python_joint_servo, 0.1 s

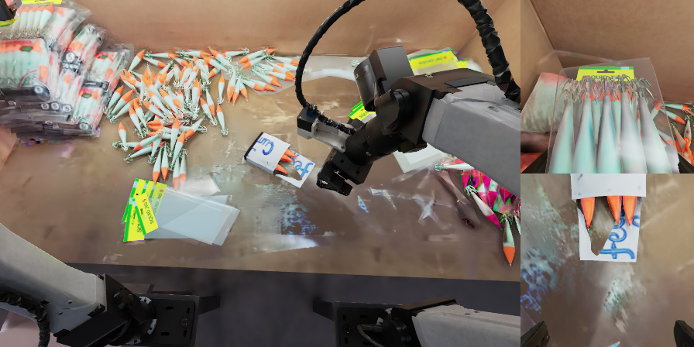R joints 14 88 60 -50 -13 -46, 286 -125 94, 14 26 -95, 87 -49 -1, 93. L joints 34 114 110 -31 20 13, 501 499 275, 82 14 -55, 17 -98 1, 78. Camera 56 -1 549, 42 4 -91, 4 -100 -2
right.servo_j([0.237, 1.543, 1.039, -0.867, -0.225, -0.804])
right.gripper.move(0.093)
left.servo_j([0.596, 1.993, 1.915, -0.548, 0.347, 0.235])
left.gripper.move(0.078)

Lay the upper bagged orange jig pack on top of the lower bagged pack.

left.servo_j([0.564, 2.173, 2.164, -0.644, 0.289, 0.200])
left.gripper.move(0.072)
